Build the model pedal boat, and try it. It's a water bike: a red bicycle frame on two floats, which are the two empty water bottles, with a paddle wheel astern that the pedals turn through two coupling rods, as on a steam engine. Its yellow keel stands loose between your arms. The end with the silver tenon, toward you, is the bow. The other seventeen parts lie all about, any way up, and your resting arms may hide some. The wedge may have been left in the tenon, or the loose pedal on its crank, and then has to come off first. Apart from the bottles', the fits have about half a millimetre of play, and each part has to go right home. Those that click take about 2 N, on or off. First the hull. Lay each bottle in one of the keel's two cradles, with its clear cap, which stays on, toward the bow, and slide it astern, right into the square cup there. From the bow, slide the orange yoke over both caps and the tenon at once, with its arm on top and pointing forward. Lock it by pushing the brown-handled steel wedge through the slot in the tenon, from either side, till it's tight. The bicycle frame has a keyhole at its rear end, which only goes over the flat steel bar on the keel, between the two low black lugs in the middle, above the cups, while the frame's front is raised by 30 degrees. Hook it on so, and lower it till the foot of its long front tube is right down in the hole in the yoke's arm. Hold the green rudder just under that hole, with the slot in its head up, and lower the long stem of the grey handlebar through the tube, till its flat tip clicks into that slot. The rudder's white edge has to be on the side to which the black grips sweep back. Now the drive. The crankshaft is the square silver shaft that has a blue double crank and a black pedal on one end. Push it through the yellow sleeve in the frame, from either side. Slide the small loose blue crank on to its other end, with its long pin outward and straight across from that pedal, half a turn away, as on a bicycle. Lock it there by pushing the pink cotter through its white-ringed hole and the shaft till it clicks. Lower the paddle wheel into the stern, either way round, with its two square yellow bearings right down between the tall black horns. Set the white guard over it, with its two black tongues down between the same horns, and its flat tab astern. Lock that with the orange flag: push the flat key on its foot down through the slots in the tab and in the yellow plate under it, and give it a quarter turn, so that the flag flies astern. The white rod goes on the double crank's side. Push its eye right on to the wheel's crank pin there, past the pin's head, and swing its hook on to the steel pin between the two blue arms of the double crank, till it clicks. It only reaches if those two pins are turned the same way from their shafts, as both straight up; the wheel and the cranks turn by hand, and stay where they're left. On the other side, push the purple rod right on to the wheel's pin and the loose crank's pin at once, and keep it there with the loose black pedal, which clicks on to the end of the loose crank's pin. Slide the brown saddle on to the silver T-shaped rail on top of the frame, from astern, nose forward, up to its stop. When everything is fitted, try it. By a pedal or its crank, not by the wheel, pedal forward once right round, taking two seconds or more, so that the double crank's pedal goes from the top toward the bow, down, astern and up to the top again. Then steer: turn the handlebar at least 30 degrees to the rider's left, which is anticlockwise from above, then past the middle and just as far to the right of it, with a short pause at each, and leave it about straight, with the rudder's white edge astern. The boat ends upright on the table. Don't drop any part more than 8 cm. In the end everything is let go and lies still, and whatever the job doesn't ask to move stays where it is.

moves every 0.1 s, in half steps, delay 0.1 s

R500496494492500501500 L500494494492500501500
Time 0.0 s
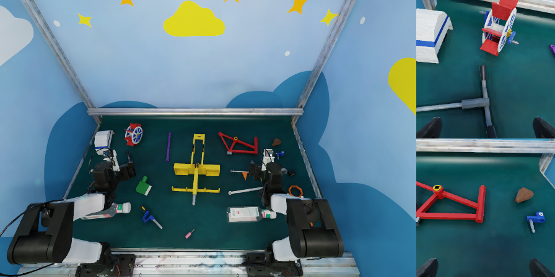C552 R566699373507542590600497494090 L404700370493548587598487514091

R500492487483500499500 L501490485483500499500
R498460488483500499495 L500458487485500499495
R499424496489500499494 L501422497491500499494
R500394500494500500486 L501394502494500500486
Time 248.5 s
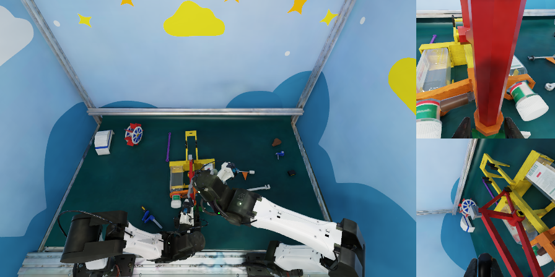C552 R492661338462549578538586465012 L486701324520524595598496480034

L476508459500496513500
L478502457502496512500
L464500467502496508500
L444502478502494508500
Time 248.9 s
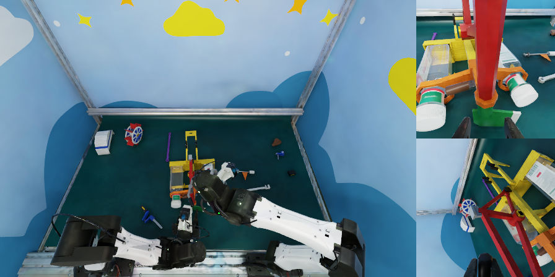C552 R492661338462549578538586465012 L486699317522525594598494479034

L425500489505494509500
L413502491508498512500
L432476497511504513500
L459446503513512513500
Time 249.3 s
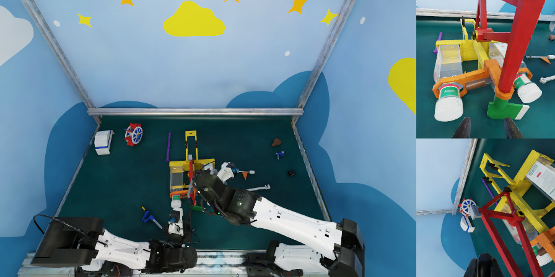C552 R492661338462549578538586465012 L478697315523524594597490479034

L483438531502516520500
L488452554492520532500
L494490546489518537500
L493522544477522545500
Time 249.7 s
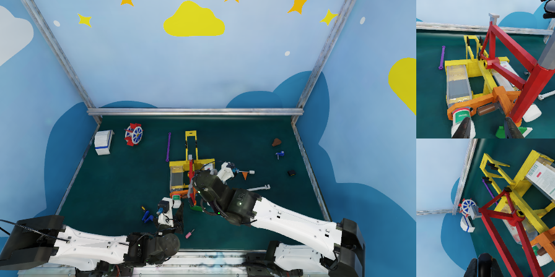C552 R492661338462549578538586465012 L472683321526521594596487476034

L497538547466526549500
L493536542467520540500
L484530541459520536500
L480536536454524538500
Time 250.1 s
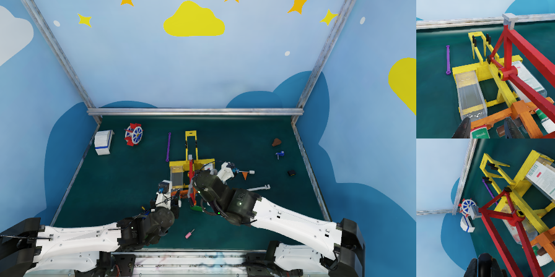C552 R492661338462549578538586465012 L469682331526534590596497473034

L481534527458520533500
L471524522456522527500
L467522515450524527500
L467516515454520521500
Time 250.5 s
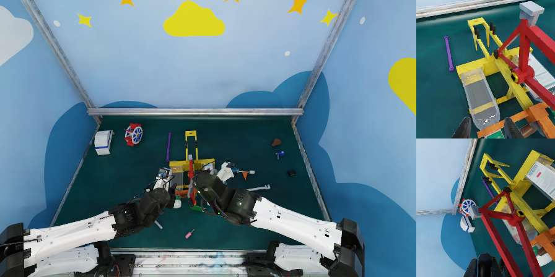C552 R492661338462549578538586465012 L464681339526550582595501469034

L454496513452520514500
L442488504444524510500
L424462499444522502500
L420444488445520493500
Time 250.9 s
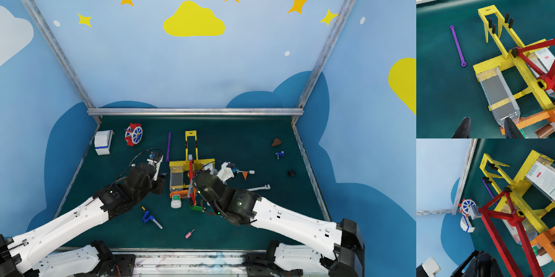C552 R492661338462549578538586465012 L453675347525565572595498469034

L428440465448522483500
L430436453453520478500
L435432450462514474500
L440426452472508473500
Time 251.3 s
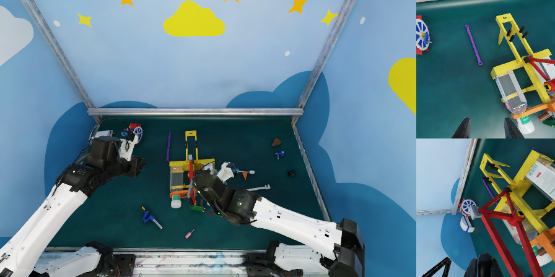C552 R492661338462549578538586465012 L436658350530571564595486471034

L473460456476510478500
L503494463479514486500
L524522469478516490500
L522522476480512492500
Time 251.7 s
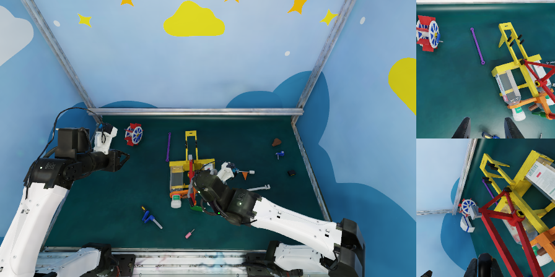C552 R492661338462549578538586465012 L428648347535571562594477473034

L518518484483510493500
L517516488485508494500
L512512492488506495500
L507504496495504497500
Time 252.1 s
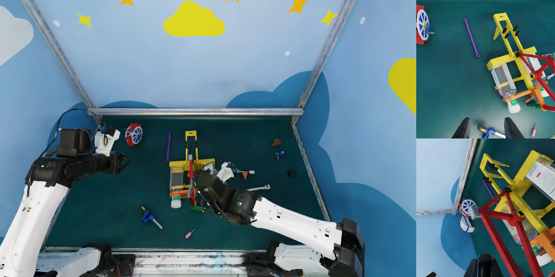C552 R492661338462549578538586465012 L429651345538573556592474471034

L506498498
L502496499
hold
hold
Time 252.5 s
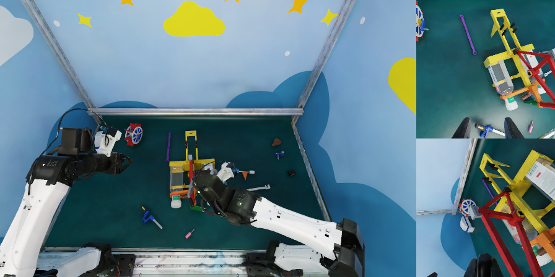C552 R492661338462549578538586465012 L430651345540574554591472470034

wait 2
R490500501500484500490
R480498502500468500490
R473498502500454500490
R471500501501448502490
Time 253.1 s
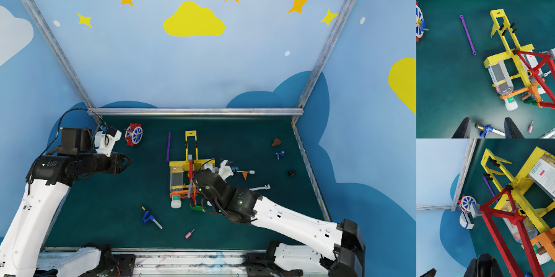C552 R491661338457550575541585467012 L430651345540574554591472470034

R470500497503446501490
R469500495503446501490
R470500493503446501490
R468500492503446503490
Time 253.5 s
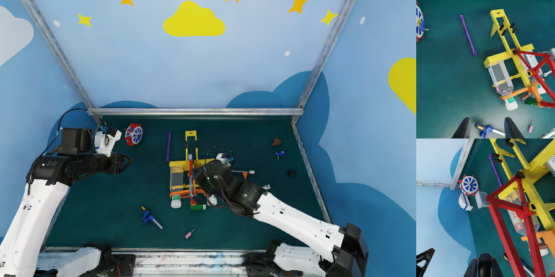C552 R488661339441550563547585477012 L430651345540574554591472470034

R465500488503444503490
R466500486503444501490
R466500480503440501490
R467500475503438501490
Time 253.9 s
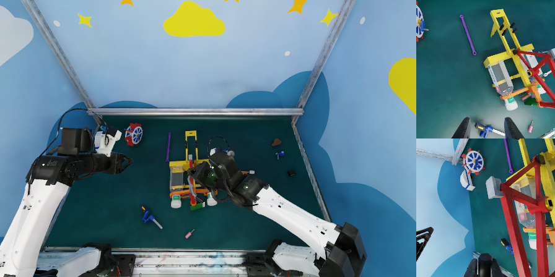C552 R484661339427550546551585489012 L430651345540574554591472470034

R469502470503436501490
R472502465502436499490
R476502464500438500490
R478502465500442500490
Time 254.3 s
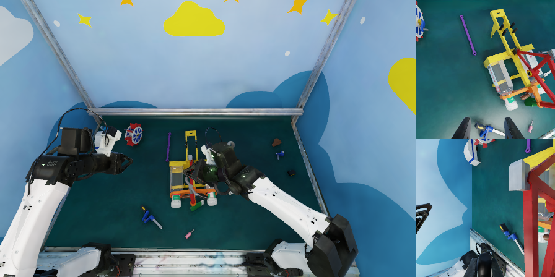C552 R480661337417549525552585504012 L430651345540574554591472470034

R482502464501444502490
R486502463501444502490
R488502462498444501490
R490502461498444501490
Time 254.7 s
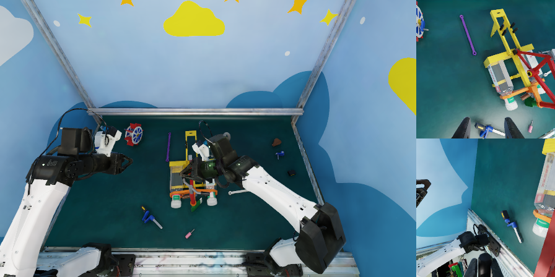C552 R477662335413550504550585516012 L430651345540574554591472470034

R493504460498446501490
R497502457496446501490
R498502456496448501490
R500500456496448501490
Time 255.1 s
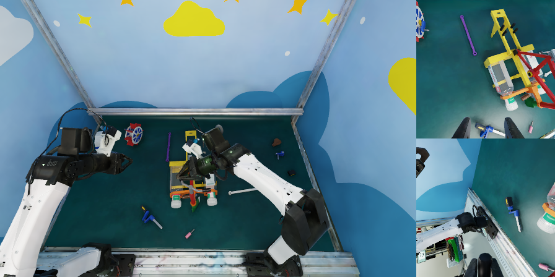C552 R475662332415550482544585528012 L430651345540574554591472470034

R504498454496448501490
R504496454494448502490
R503496457496450501490
R503494459496452501490
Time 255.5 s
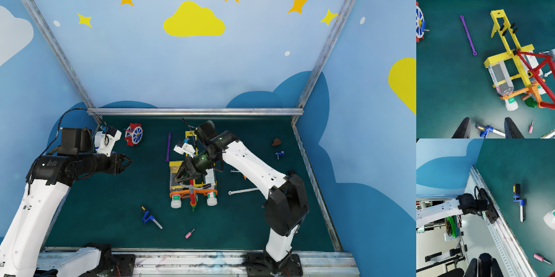C552 R473662329422550462536585537012 L430651345540574554591472470034

R500494468499460503490
R498494475499466503490
R496494482501472504490
R496494489501478504490
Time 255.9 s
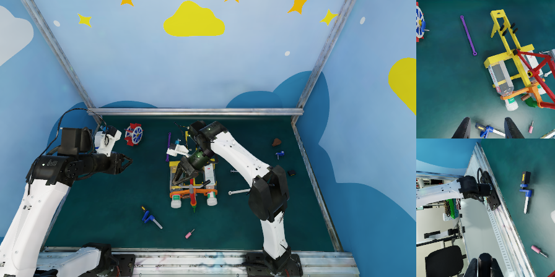C552 R472662327431550448529585543012 L430651345540574554591472470034

R498494492502486506490
R500494494502494506490
R499494496502496506490
R497494499
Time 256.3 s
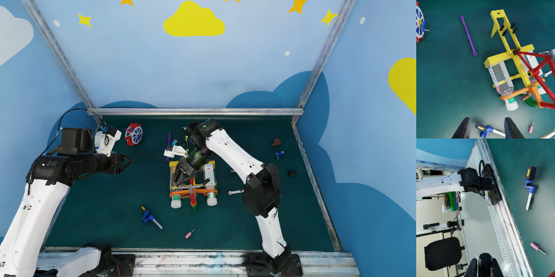C552 R472662326434550443526585545012 L430651345540574554591472470034

R497494499
R497494499
R497494499
R496494501
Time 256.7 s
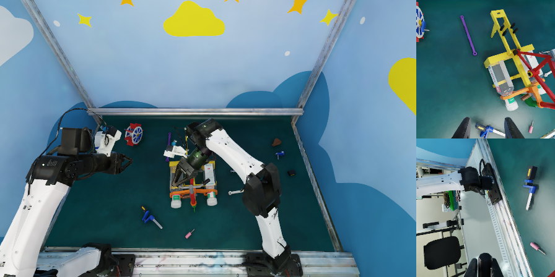C552 R472662325435550443525585546012 L430651345540574554591472470034

R496494501
R496496501
R498496501
R498496501
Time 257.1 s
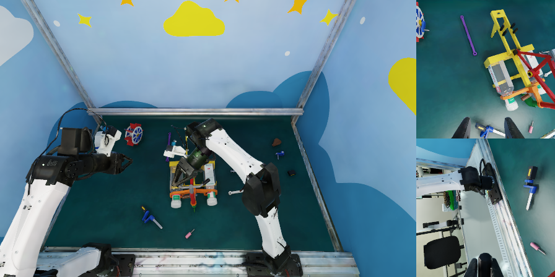C552 R472662325435550443525585546012 L430651345540574554591472470034

R498496501
R498498501
R500500500500500500490
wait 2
R501500497497500499516
R503498497497500499516
R503498503501500502513
R505494509505500503500
R507488516516500510500
